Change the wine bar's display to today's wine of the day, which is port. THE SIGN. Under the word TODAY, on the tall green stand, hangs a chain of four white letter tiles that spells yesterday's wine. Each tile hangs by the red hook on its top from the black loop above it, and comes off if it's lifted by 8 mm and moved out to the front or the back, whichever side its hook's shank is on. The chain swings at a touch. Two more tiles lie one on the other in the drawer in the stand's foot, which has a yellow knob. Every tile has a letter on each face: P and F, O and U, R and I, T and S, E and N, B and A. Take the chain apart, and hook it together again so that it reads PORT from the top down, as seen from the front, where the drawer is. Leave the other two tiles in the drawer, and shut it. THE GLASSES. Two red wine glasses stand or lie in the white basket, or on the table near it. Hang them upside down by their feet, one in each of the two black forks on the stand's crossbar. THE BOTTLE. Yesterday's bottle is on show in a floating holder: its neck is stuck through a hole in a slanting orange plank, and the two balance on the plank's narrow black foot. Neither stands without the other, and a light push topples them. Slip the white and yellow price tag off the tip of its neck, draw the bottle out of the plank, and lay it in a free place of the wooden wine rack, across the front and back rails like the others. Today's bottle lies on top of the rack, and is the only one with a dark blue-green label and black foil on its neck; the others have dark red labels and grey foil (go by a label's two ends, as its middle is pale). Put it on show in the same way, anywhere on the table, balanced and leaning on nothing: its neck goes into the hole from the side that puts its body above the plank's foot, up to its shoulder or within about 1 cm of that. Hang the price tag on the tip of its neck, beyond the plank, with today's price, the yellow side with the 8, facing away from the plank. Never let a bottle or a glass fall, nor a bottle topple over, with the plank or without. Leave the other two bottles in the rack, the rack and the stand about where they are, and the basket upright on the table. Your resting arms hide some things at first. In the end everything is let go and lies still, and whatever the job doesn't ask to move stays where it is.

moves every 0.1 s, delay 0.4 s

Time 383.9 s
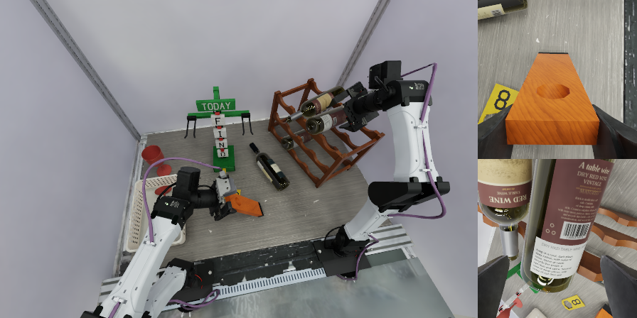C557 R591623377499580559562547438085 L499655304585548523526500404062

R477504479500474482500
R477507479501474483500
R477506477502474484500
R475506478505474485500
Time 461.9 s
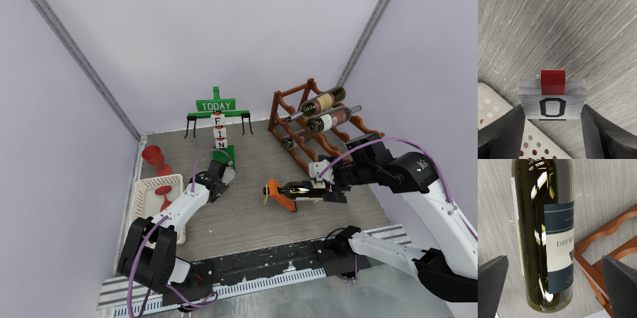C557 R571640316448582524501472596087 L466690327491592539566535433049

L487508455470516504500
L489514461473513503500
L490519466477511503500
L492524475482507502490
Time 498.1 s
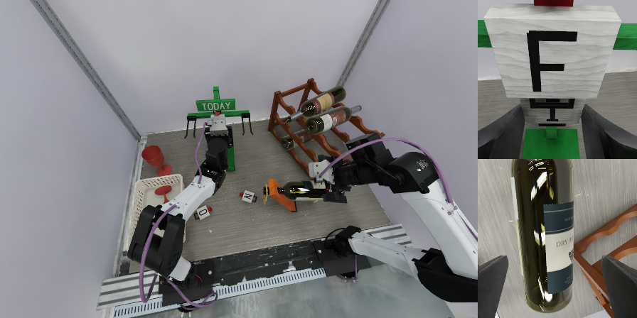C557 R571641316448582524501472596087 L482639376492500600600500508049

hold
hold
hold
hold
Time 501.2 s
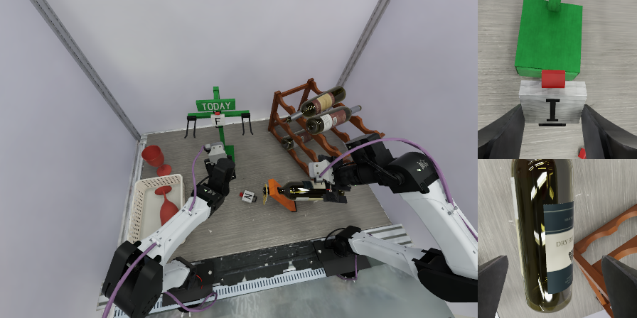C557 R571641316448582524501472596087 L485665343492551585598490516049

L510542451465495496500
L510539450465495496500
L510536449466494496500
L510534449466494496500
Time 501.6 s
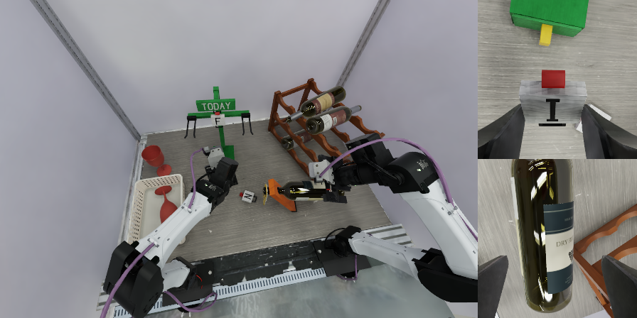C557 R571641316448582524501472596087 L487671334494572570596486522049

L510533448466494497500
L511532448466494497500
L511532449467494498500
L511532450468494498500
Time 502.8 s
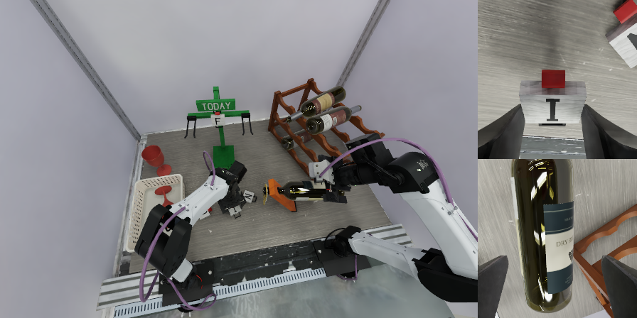C557 R571641316448582524501472596087 L497692309503600508590493543049

L495522482493501504500
L495522482493501504500
L494524481493501504500
L493525480492501504500
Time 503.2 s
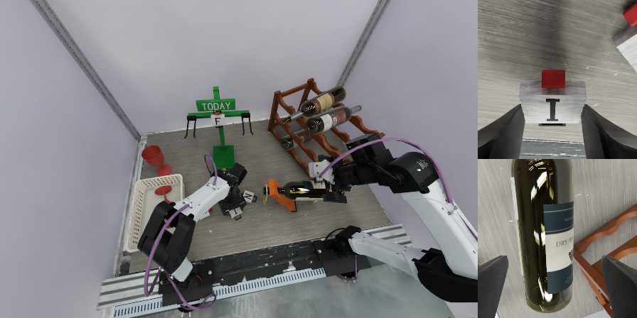C557 R571641316448582524501472596087 L498696308504600506590494544049

L493523480493501504500
L494519481493501504500
L494516481493501504500
L493515481493500505500
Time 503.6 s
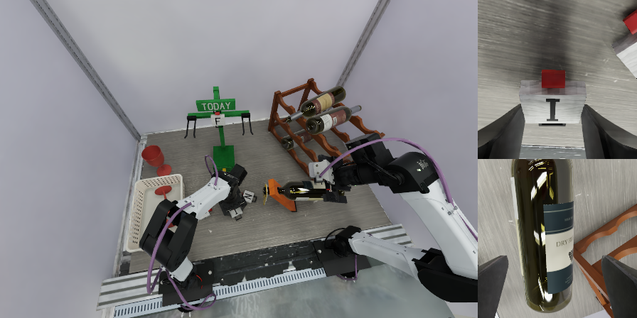C557 R571641316448582524501472596087 L498698308504600506590493544049

L493515480492501505500
L493515480492501505500
L493513482493500505500
L494508486495500503500
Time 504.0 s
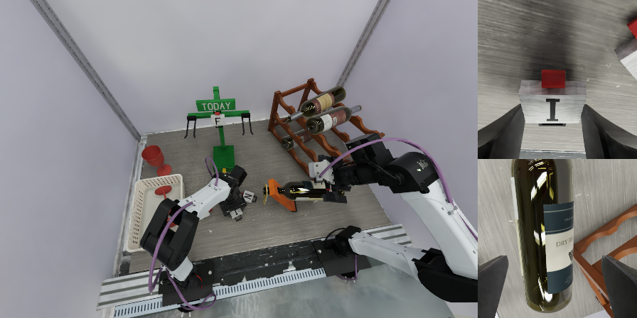C557 R571641316448582524501472596087 L498699308505600507590493544049

L496502492497500502500
L497500495
L498500496
L498500496
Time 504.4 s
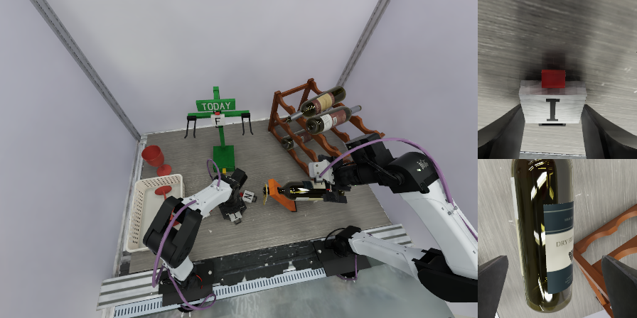C557 R571641316448582524501472596087 L497703305502600502590497543049

L498500496
L498500498
hold
hold
hold
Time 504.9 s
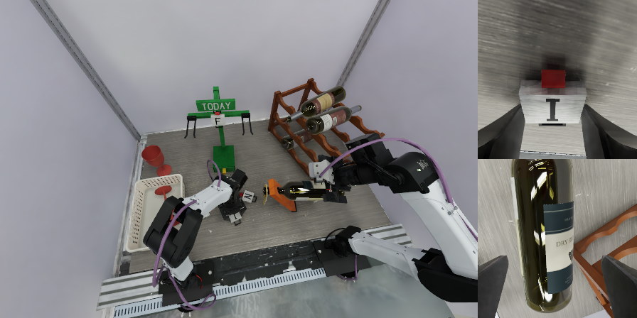C557 R571641316448582524501472596087 L497703304501600501590498544049

L501500502
L501500503
L501500503
L501500503
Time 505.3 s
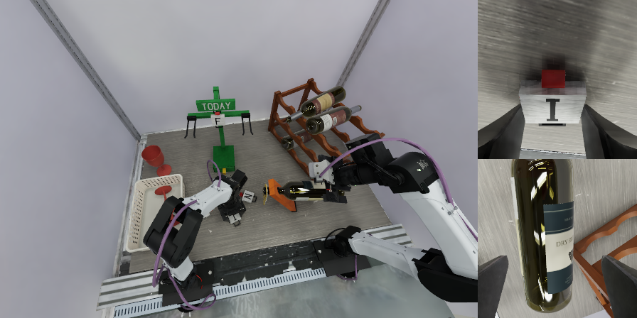C557 R571641316448582524501472596087 L496703303500600500590500544049

L501500503
L501500503
L501500502
L501500502
hold
L500500501501500500518
L500500501501500500518
L500500501501500500515
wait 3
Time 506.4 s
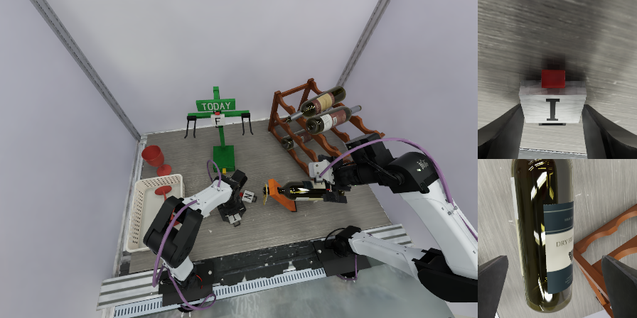C557 R571641316448582524501472596087 L496703303500600500590500544065

hold
L499488500
L499476500
L498463503502500500500
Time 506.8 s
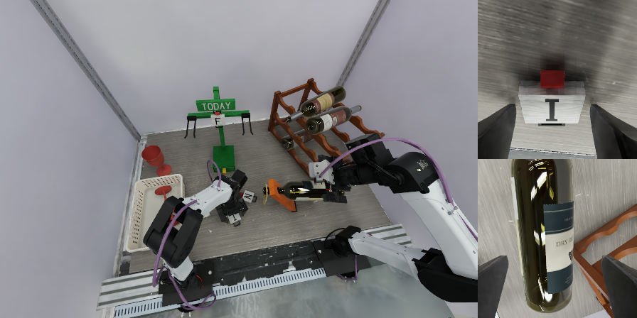C557 R571641316448582524501472596087 L496703303501600500590499544066

L499452507506501500500
L497445517514502500508
L493444522519504502508
L488448526523506503506
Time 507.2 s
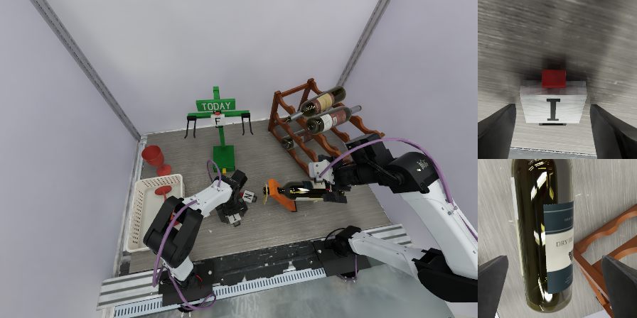C557 R571641316448582524501472596087 L496702302500600498590501544066

L487451530525507505500
L487454533527507505500
L488454537529507505500
L490453540531507505500
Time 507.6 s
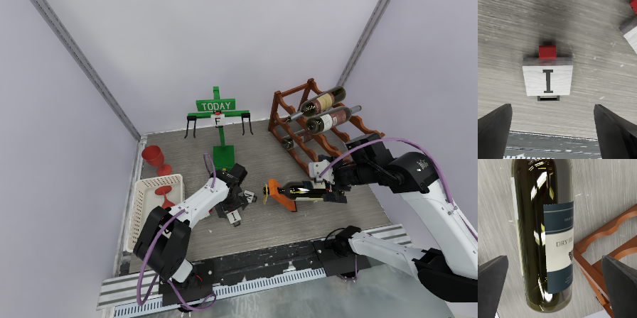C557 R571641316448582524501472596087 L495689307499599512591495542074

L492451543533507504500
L492450544533507505500
L493450543534506505500
L493450542533506506500
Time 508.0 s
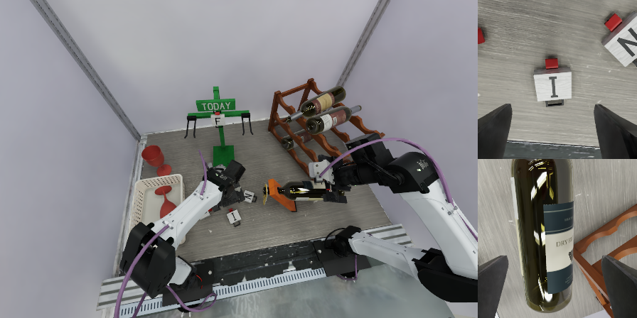C557 R571641316448582524501472596087 L490680314495594533594493534074

L492450540533505506500
L493449539533505506500
L493447538534505506500
L494443538534504506500
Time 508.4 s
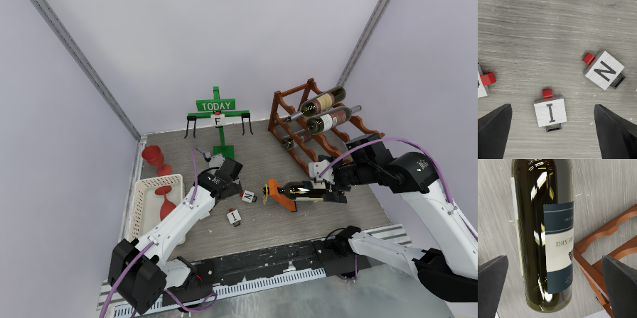C557 R571641316448582524501472596087 L488669324494582557596490526074

L495439538535503506500
L496435538535503506500
L496434537535503506500
L496431536536502505500
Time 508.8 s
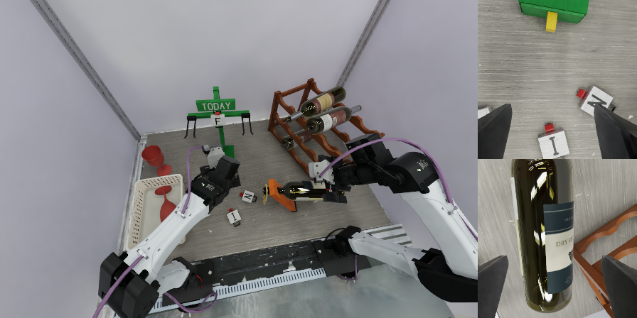C557 R571641316448582524501472596087 L486659332493565576598491517074

L496428535536502505500
L494427535536501505500
L492426536535500504500
L492433537531499503500
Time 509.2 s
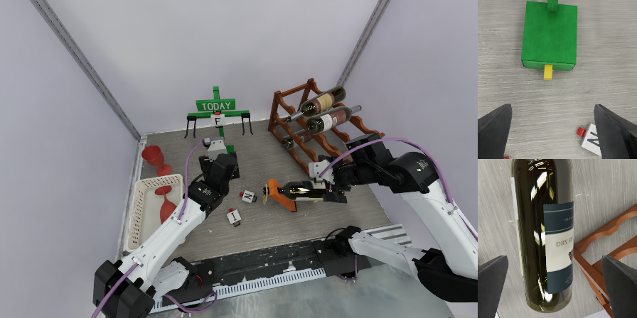C557 R571641316448582524501472596087 L485646342493540591600497509074

L493443538527499503500
L496459541519500502500
L498465540514501500500
L500463531513502498500
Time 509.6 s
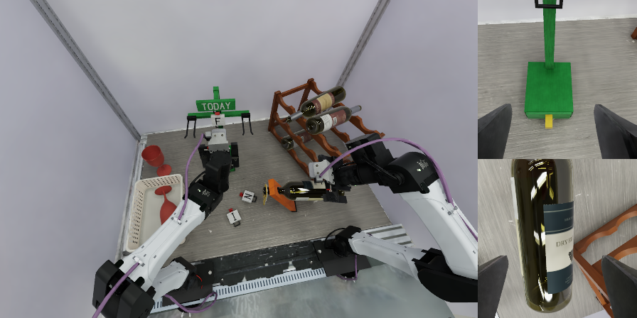C557 R571641316448582524501472596087 L484633350493517598600500507074

L501461526512503496500
L502464522512503496500
L502467523510503496500
L501470522509502497500
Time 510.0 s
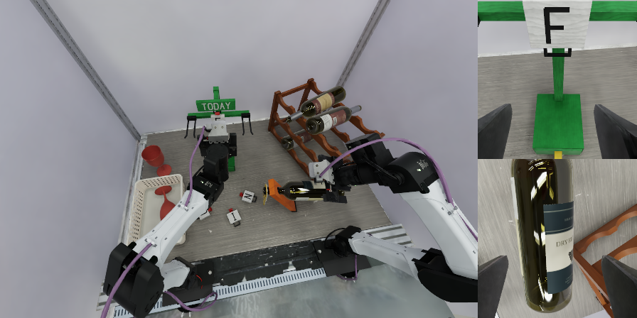C557 R571641316448582524501472596087 L482632361490511599599505510074

L502472518509502497500
L501471515509502497500
L501471515509502497500
L500470516509502497500
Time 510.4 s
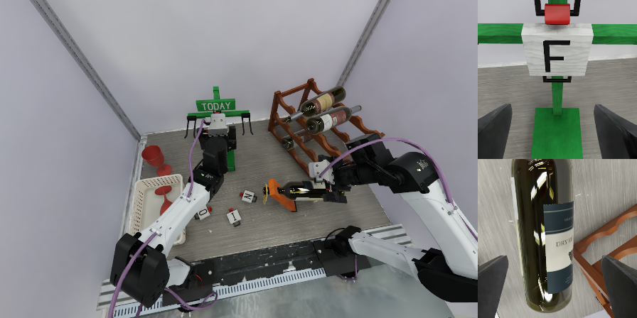C557 R571641316448582524501472596087 L482630366491509599600504509074

L500470517509502497500
L500471513509502497500
L501472510509502497500
L501472507509502497500
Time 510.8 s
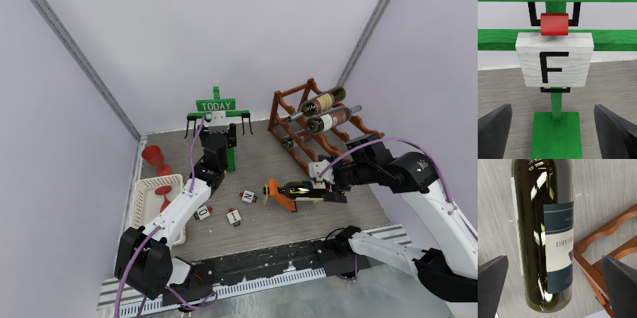C557 R571641316448582524501472596087 L482630369491509599600503509074

L501471507509502497500
L501471507509502497500
L501471507509502497500
L501474506508501497500
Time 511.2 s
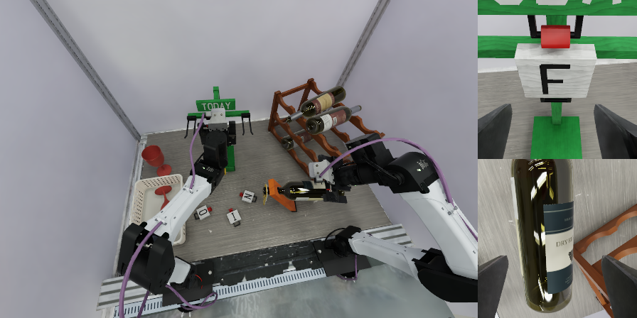C557 R571641316448582524501472596087 L481630370491508599600503509074

L501482504506501498500
L501492502
hold
L500504500
L499504500
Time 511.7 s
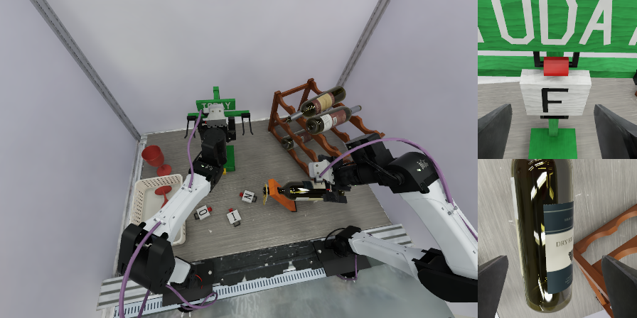C557 R571640316448582524501472596087 L482623372492501600600500508074

L499503499
L499503499
L500503499
L500503499
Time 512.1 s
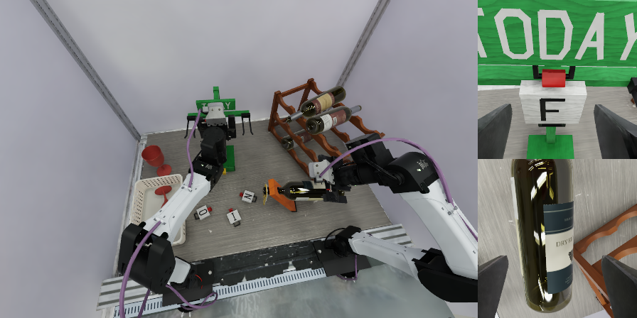C557 R571640316448582524501472596087 L482623372493500600600500507074

L500503499
L500503499
L500503499
L500503499
L500503499
L500503499
L500503499
L500503499
L500503499
L500502499
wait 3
L500501500500500500468
L500501500500500500468
L500501500500500500476
L500501500500500500494
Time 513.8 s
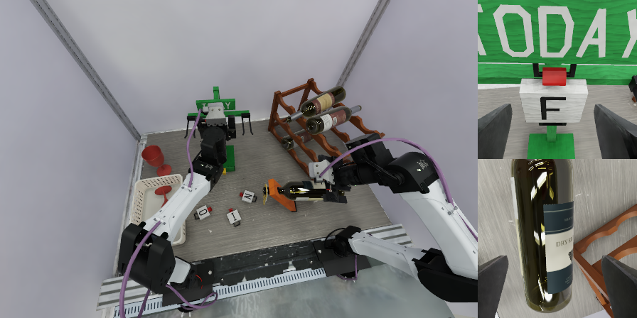C557 R571640316448582524501472596087 L482623372493501600600500507074

L500500500500500500494
L500500500500500500494
L500500500500500500504
L500499500
